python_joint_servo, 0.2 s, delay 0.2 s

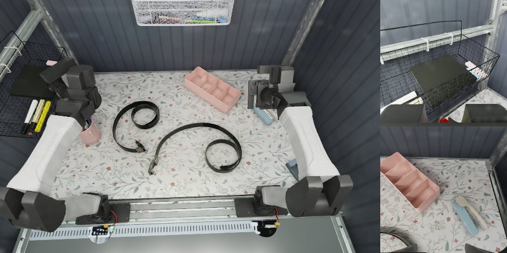R joints 0 73 72 -41 1 -1, 338 -310 222, 74 -2 -67, -1 -100 1, 73. L joints -11 73 72 -24 -64 -19, 337 390 312, 56 81 -18, 82 -58 -6, 11. Camera -155 -23 860, 53 -2 -85, -4 -100 0
right.servo_j([-0.005, 1.269, 1.259, -0.723, 0.012, -0.013])
right.gripper.move(0.073)
left.servo_j([-0.190, 1.265, 1.261, -0.425, -1.119, -0.330])
left.gripper.move(0.011)

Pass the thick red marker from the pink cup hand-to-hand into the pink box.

right.servo_j([0.094, 1.156, 1.094, -0.526, -0.144, -0.027])
right.gripper.move(0.038)
left.servo_j([-0.322, 1.175, 1.201, -0.392, -0.883, -0.199])
left.gripper.move(0.000)
